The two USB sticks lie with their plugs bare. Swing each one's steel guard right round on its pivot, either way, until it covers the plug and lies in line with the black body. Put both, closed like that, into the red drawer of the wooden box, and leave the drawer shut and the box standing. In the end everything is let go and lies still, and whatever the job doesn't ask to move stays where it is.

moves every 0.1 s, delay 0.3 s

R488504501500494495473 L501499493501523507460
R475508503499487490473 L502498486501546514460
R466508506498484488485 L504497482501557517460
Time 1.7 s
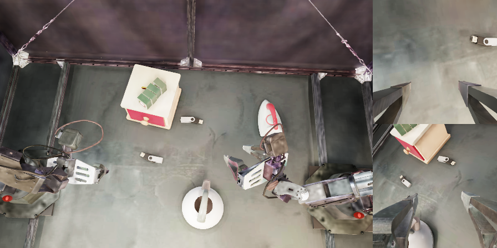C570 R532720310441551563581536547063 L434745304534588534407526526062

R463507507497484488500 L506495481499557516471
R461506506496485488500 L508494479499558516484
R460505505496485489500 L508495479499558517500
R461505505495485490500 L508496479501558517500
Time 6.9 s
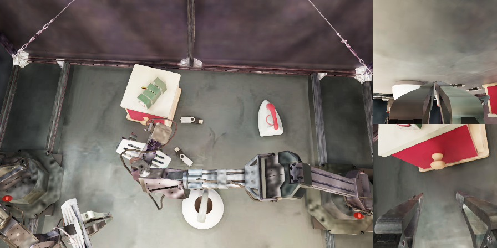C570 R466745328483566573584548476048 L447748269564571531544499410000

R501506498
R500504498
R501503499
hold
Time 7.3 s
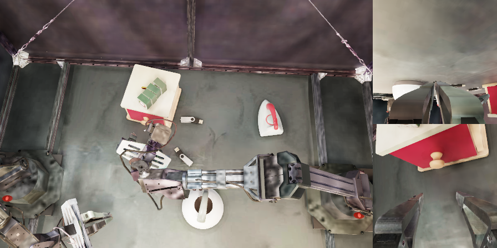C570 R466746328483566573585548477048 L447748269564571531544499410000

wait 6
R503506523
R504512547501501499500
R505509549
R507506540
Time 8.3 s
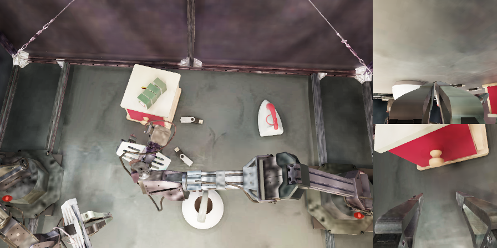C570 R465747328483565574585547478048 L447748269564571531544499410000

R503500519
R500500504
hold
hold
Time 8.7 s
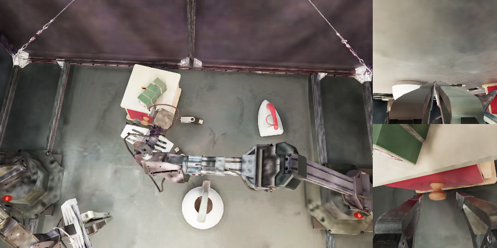C570 R468750341485565575585547476048 L447748269564571531544499410000

hold
R500500501500500500466
R501500501500500500466
R500500501500500500479
R501500501499500500492
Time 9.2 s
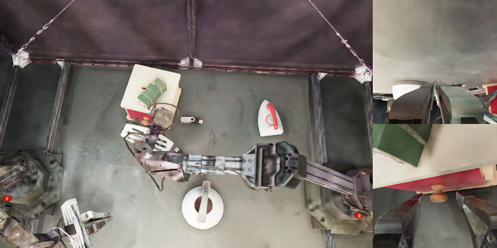C570 R467750342485565575585547477041 L447748269564571531544499410000

R501500500499500500491
R501500500499500500491
R498501488
R496501477
R493501469
R491500463
R490500462
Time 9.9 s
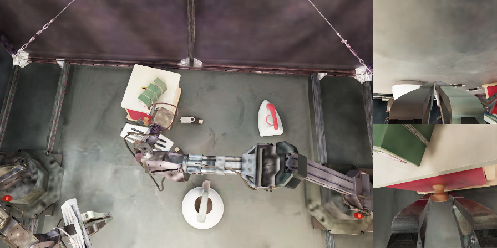C570 R467749341484565575585547477023 L447748269564571531544499410000

R490500463
R490500463
R490501463
R492500474
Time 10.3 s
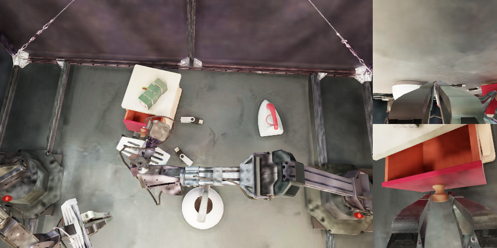C570 R465749331485565574586546477023 L447748269564571531544499410000

R495500485
R497501494
R498501496
R497500496
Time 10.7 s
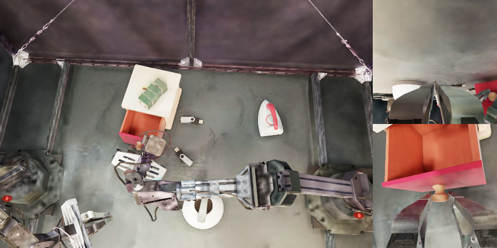C570 R463749322485565574586546477023 L447748269564571531544499410000

R497501496
R497500497
R498501496
R498500496
R498500497
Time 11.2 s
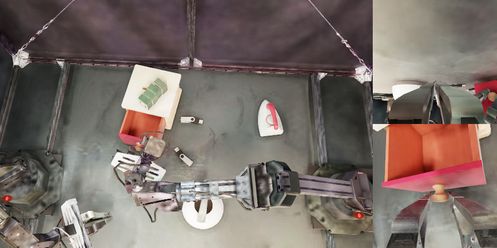C570 R462749321485565574585546477023 L447748269564571531544499410000

R499501497
R499501498
hold
hold
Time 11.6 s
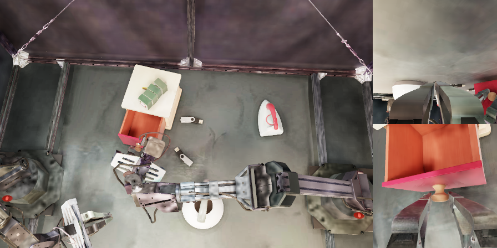C570 R462750321485565574585546477023 L447748269564571531544499410000

hold
hold
R500500500500500500519
R500500500500500500519
R501498502501501500513
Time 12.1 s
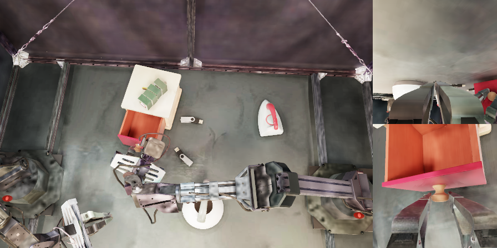C570 R462750320484565574585547477023 L447748269564571531544499410000

R502497504
R502496506
R500496505
R500497504
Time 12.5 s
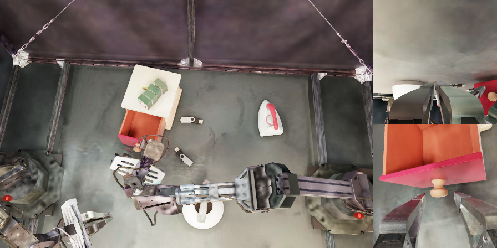C570 R461750319484566574586546478041 L447748269564571531544499410000

R499490483
R498482465
R511487466497487493500
R524494474494474487500
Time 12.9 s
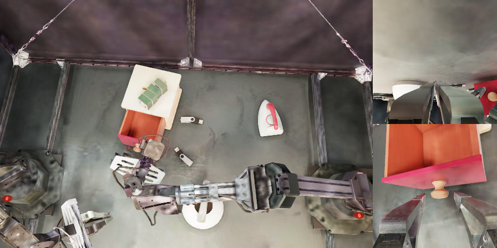C570 R462749319484565574585547477041 L447748269564571531544499410000

R534492490491468484500
R539491500491468484500
R541495503491469484500
R542498502491469484500
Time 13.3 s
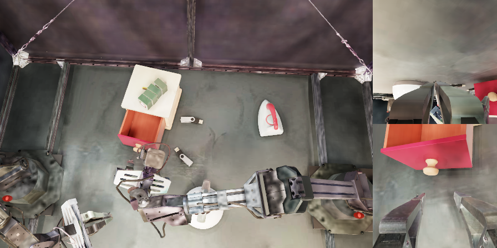C570 R466747309478570568593536493041 L447748269564571531544499410000

R543503501492470484494
R542505501492473485494
R543508502492474486500
R543510504491475486500
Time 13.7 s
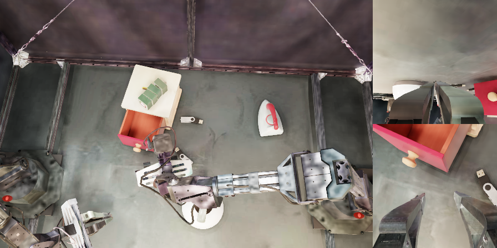C570 R479746309470582550594516530040 L447748269564571531544499410000

R543511504491475486500
R543512505491476486500
R529509501494486492500
R514505499496496497500
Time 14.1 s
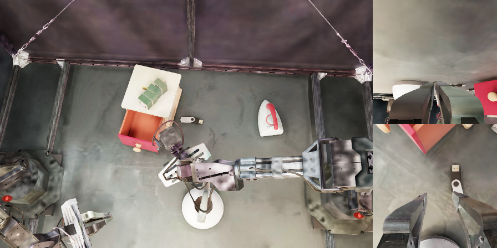C570 R493749310473591532578502562036 L447748269564571531544499410000

R505503497
R503501497
R503502497
R502501497
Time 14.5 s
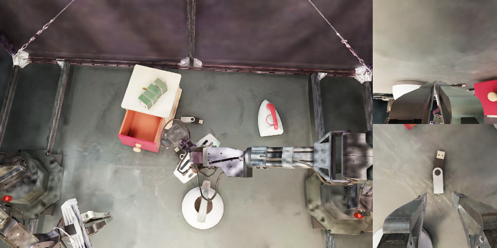C570 R502751312477595522567499574036 L447748269564571531544499410000

R502501498
hold
hold
hold
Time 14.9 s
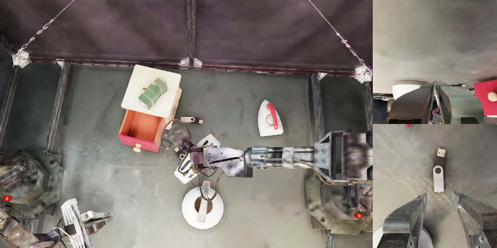C570 R502751311478595522567499574036 L447748269564571531544499410000

hold
R500515500500499501494
R501530501500499501494
R501530502
R503523502
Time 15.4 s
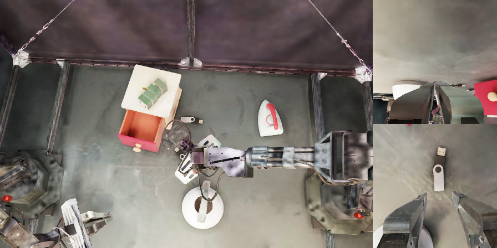C570 R502751311477595521567500574035 L447748269564571531544499410000

R503514501
R503509502
R503508502
R503507502
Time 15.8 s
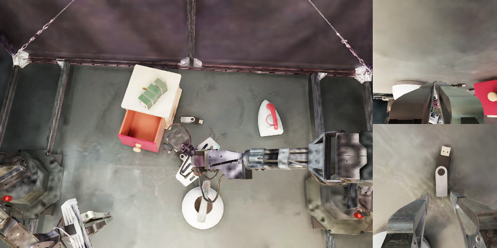C570 R502758311475595521566501576031 L447748269564571531544499410000

R503508502
R503508502
R502505501
R502503502
hold
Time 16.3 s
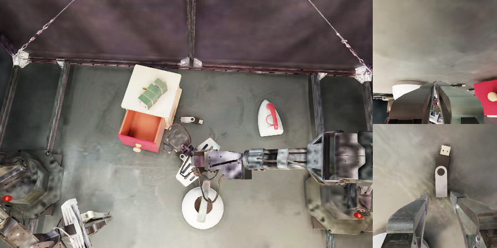C570 R502759311476595521566500575031 L447748269564571531544499410000

hold
hold
hold
hold
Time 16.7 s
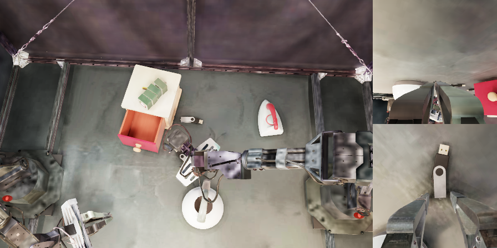C570 R502760311476595521566500575031 L447748269564571531544499410000

R500500500500500500476
R500500500500500500476
R500500500500500499489
R500500500500500500492
R500500500500500500492
R499500500500500500492
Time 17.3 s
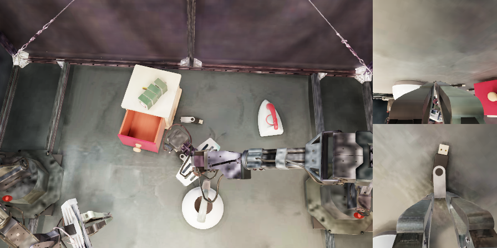C570 R502760311477595521566500575016 L447748269564571531544499410000

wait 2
R499485500
R500470500
R488461490500495501490
R476457481500490503490
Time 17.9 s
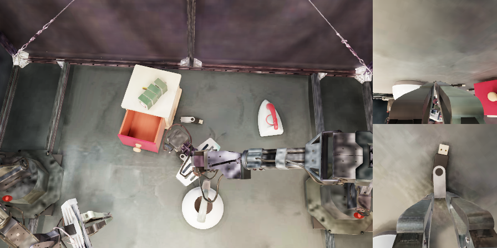C570 R503760311477595521566499575016 L447748269564571531544499410000

R470467474500483503490
R469474469500478503490
R469482471500474503490
R470489472500471502490
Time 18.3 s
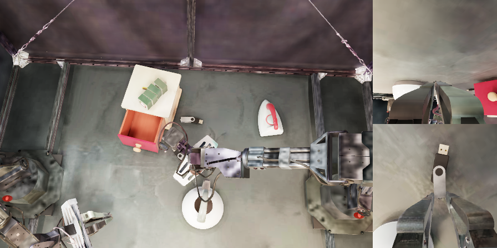C570 R500751309478596519561498579016 L447748269564571531544499410000

R470494474499468501490
R469496474499466501490
R468500475499463502490
R467502476499461502490
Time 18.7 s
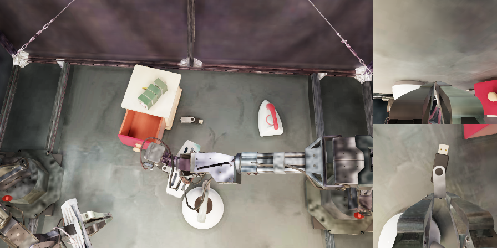C570 R490747300472595511532499595016 L447748269564571531544499410000

R465505476498459502490 L514505506
R464506476498457502490 L527511513
R475502484498473501490 L532512516
R487496492498490501490 L531510515
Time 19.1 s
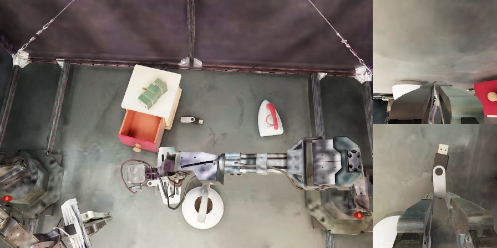C570 R479749293471596496483499599016 L447748269564570531544500410000

R494492497498498502490 L520505507
R496492497 L510501502
R496492499 L505499498
R496493499 L503499497
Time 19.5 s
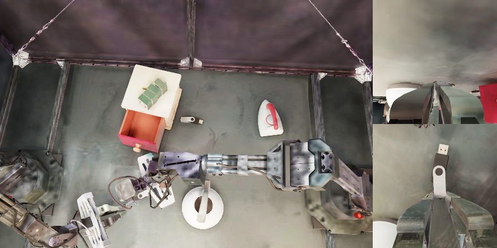C570 R473752288475596486455501589016 L457752275563571531544501410000

R496493499 L502499498
R497493500 L502499498
R498494500 L502499498
R499495500
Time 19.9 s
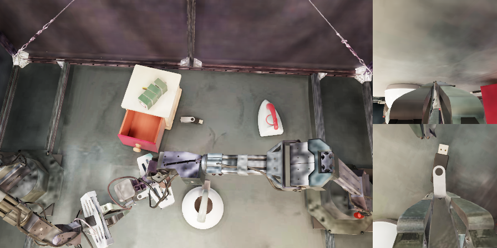C570 R472752288474595485454501589016 L458753275563571531544500410000

R498495501
R499496501
R499496500
R500497500
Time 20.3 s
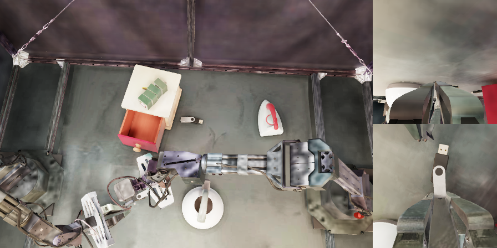C570 R472751288474595485454501589016 L458752274564571531544500410000

hold
hold
hold
hold
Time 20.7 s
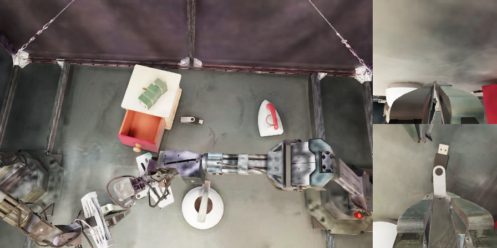C570 R472750288473595485454501589016 L459752274564571531544500410000

hold
L502499511
L503499521
L494500526
L485500524
L487500523
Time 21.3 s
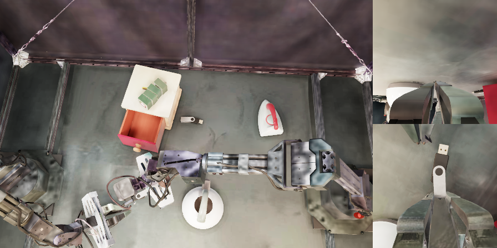C570 R472750288473595485454501589016 L459752275564571530543499410000

L493501526
L501501527
L506501524
L509501516
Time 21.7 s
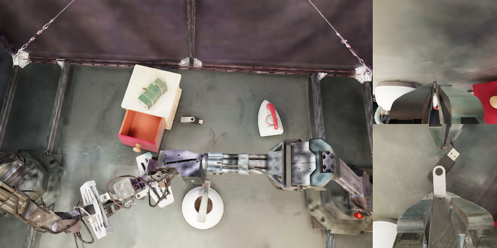C570 R472750288473595485454501589016 L457752283564570530543499410000

L510501512
L509502505
L508501501
L504500500
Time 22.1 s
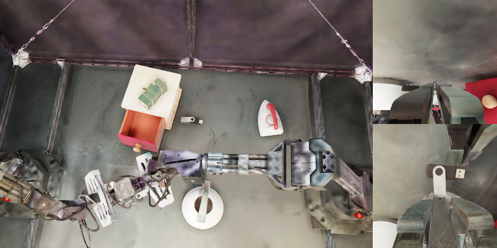C570 R472750288473595485454501589016 L460752290564571531544499410000

L502500500
hold
hold
L480496490
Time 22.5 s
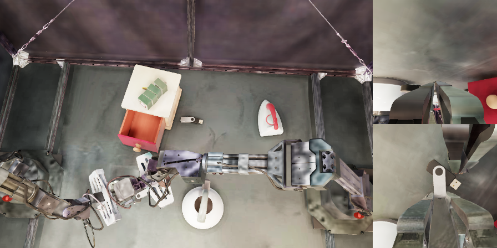C570 R472750288473595485454501589016 L462752290564571530544499410000

L461492480
R500518500 L447487472
R500536500 L443485472
R502536500 L442485476
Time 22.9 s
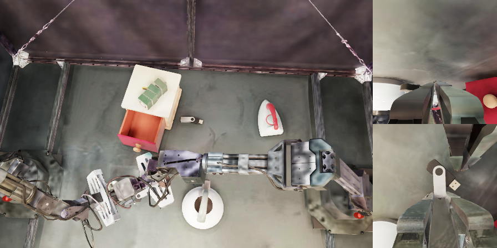C570 R472750288473595485454501589016 L459751289564571531545499411000

R505531499 L442485478
R505520499 L461491488
R505516499 L481497498
R505514499 L495501504
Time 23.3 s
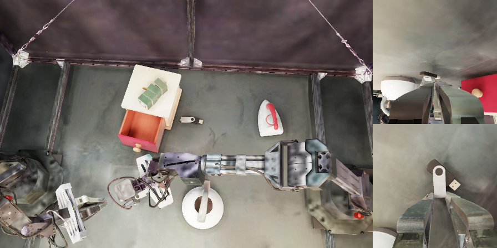C570 R470755288470594485454499589016 L440745278565570530544498410000

R505515498 L498501503
R506515499500500497514 L499501502
R504510499500500498507 L499501502
R502505500 L499501502
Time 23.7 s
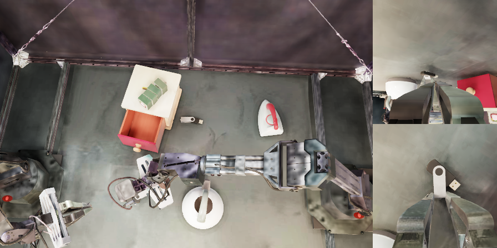C570 R470757288471594485454499589016 L433743275564571530543499410000

R501504500 L499501502
R501502499
hold
hold
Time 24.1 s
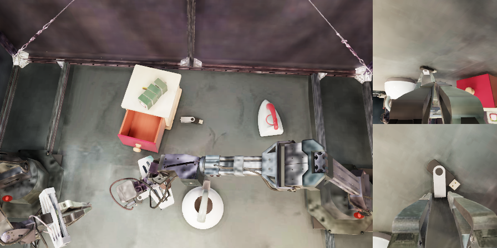C570 R471759288472595485454500589022 L433743276564571530544499410000

R500486500
R500471500
R498472500
R494475501501500503500
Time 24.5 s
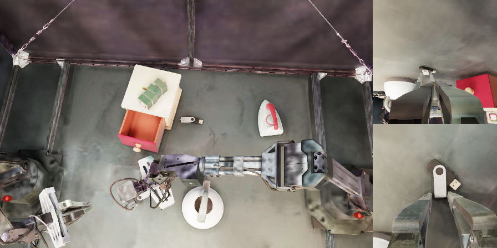C570 R472760288473595485454501589022 L433743276564571531544499410000

R490483500504491500538
R487486499506483497538
R487493496507477493524
R488498496508476492505
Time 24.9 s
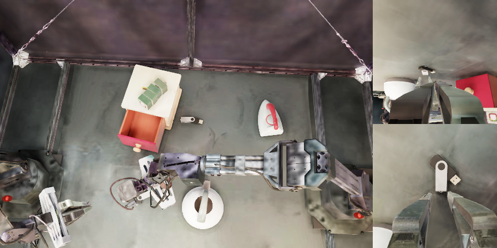C570 R473756288476596485453501588029 L433743276564571531544499410000

R488498495508476492500
R488497496509476492500
R492496496506484495500
R496495497503493498500
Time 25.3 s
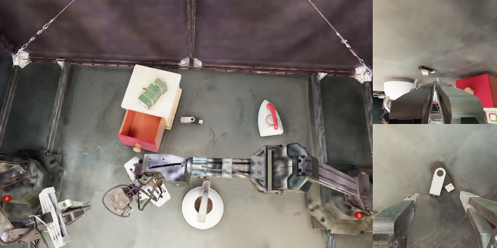C570 R469755288488599488432500573059 L433743276564571531544499410000

R497494499
R497494500
R497494500
R497494500
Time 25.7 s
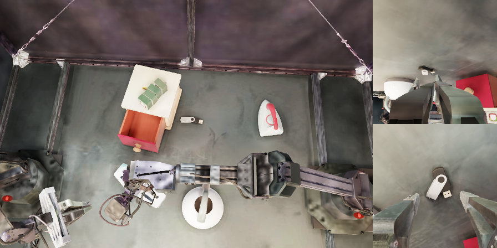C570 R467756287496600493420501561059 L433743276564571531544499410000

R498496499
R499497499
R499498499
R499498499
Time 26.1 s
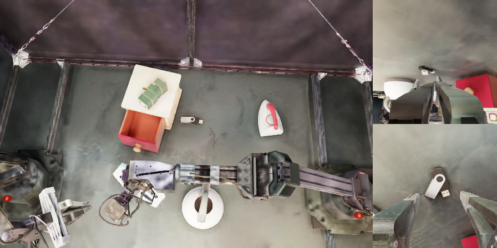C570 R467755287496600493420501560059 L433743276564571531544499410000

hold
hold
hold
hold
hold
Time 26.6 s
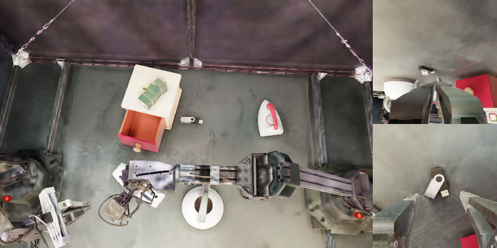C570 R466754287495600493420500560059 L433743276564571531544499410000

R500510500500505500500
R501521501499510500500
R502522501500509500500
R502516501500504499500
R503509501
R503507500
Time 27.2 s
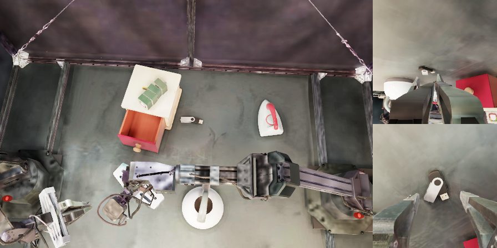C570 R466757287494600493424499565059 L433743276564571531544499410000

R503505500
R503506500
R503506500
R502504500
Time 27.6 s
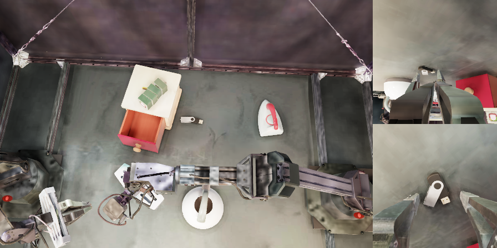C570 R466759287494600493425500566059 L433743276564571531544499410000

R502504500
R502503500
R502502500
R502502500
R500500500
hold
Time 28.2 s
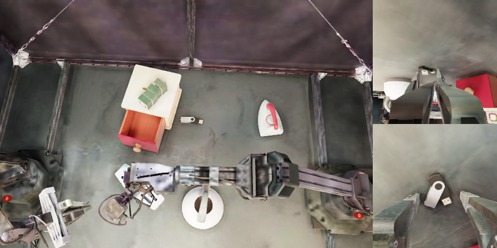C570 R466760287495600493425500566059 L433743276564571531544499410000

R499498500
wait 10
R499498500
hold
R499499500500500501460
R499498500500500501460
R500499500500500500462
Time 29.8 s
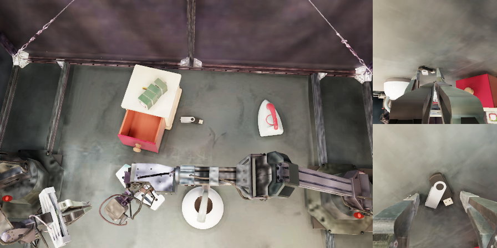C570 R467761287495600493425501566059 L433743276564571531544499410000

R501499500500500500481
R501500500500500500489
R500499500500500500490
R500500500500500500490
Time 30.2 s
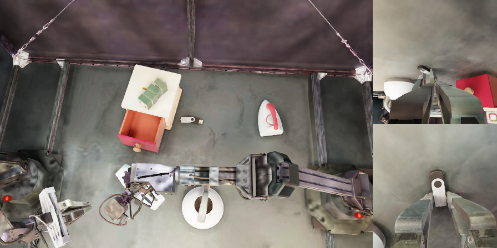C570 R467761287495600493425500566018 L433743276564571531544499410000

hold
hold
hold
hold
